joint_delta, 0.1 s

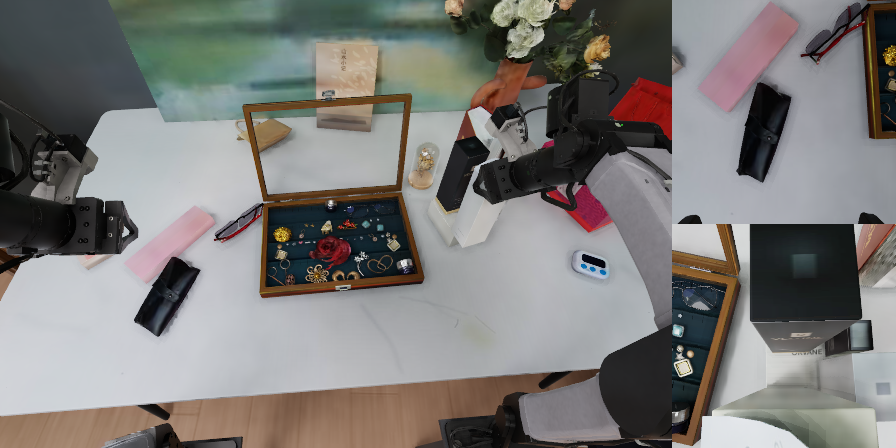R joints -10 88 86 -56 -12 -20, 389 -308 228, 55 13 -82, 23 -97 0, 56. L joints 12 76 98 -83 7 12, 280 319 302, 48 -2 -88, -3 -100 0, 76. Camera -13 0 696, 58 -3 -82, -7 -100 -2

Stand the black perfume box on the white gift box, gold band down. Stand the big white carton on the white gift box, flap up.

R495497503523476491489 L500500500500500500501
